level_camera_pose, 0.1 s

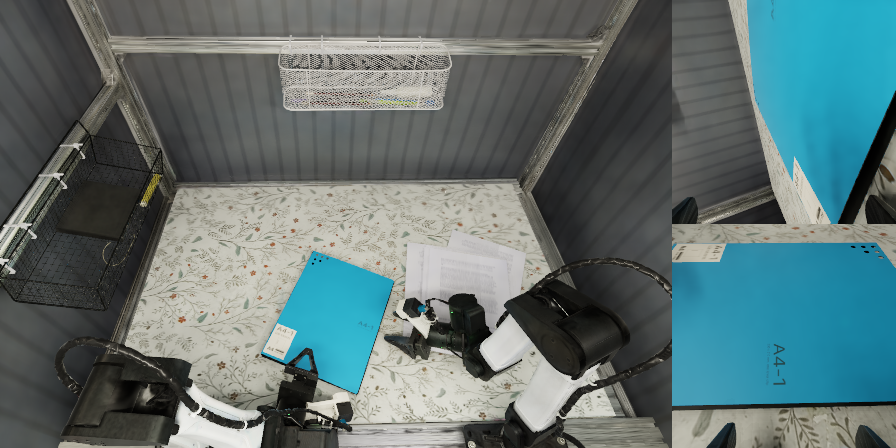R 140 845 367, -84 41 35, 39 1 92, 65. L -66 817 261, 18 34 92, -18 93 -31, 95. Camera 880, 0 78 63, 100 0 0
R535711342416541535539501592065 L484704315518534592482593469095

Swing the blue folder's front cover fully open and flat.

R535711342416541535539501592064 L484705317520534592482594469095
